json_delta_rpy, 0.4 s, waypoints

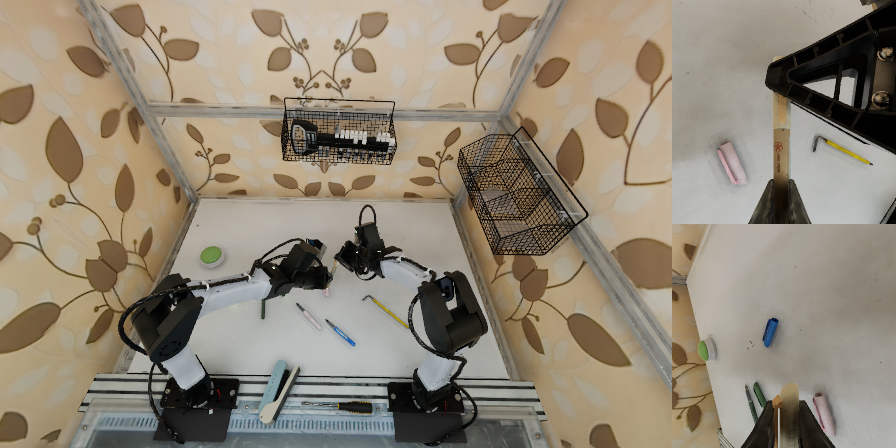R 383 -66 105, 41 59 -70, -22 -68 -70, 17. L 310 -34 105, 39 -59 -71, -29 -81 51, 10. Camera -122 -59 902, 63 0 -77, 2 -100 1

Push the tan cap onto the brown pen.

{"right": {"position": {"x": -1.6, "y": 1.4, "z": -0.5}, "rotation": {"roll": 0.6, "pitch": 0.8, "yaw": 0.0}, "grip": 0.00}, "left": {"position": {"x": 1.6, "y": 1.3, "z": -1.0}, "rotation": {"roll": 0.3, "pitch": -0.3, "yaw": 0.4}, "grip": 0.00}}
